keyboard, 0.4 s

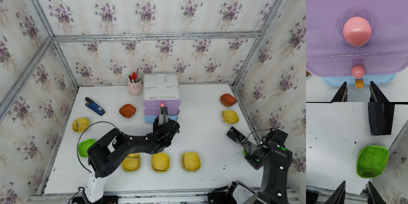R 472 778 302, 20 94 29, 80 -33 51, 38. L 49 763 519, -3 33 94, 100 2 3, 37. Camera 877, 0 77 64, 100 0 0

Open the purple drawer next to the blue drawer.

L> a2 w11
